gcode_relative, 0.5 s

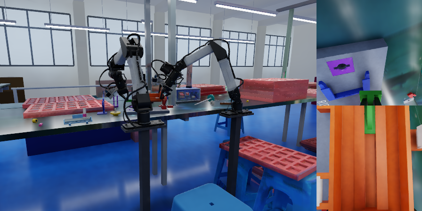R 323 61 107, 35 43 -83, 93 -27 25, 68. L 389 278 89, 14 -37 -92, 93 -27 25, 5. Camera -882 649 288, 89 -42 -18, -43 -90 0

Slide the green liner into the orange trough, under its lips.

T1 G91 G1 X-1.2 Y0.7 Z-0.3 A0.0 B0.0 C0.0 S27.8
T2 G91 G1 X-3.5 Y-13.0 Z0.3 A0.0 B0.0 C0.0 S0.0
